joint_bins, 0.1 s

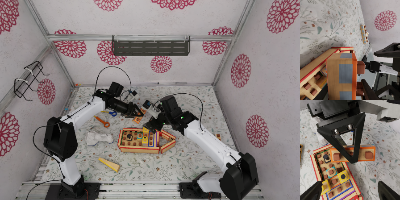R joints 33 77 65 -32 -18 -20, 290 -54 225, 41 63 -65, 86 -50 6, 91. L joints -25 108 90 -47 52 -15, 331 1 196, -9 -82 -56, -35 -50 79, 43. Camera -130 -65 890, 63 1 -77, 0 -100 -1

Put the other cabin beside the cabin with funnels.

128 129 128 131 128 128 254 128 128 128 128 128 128 0
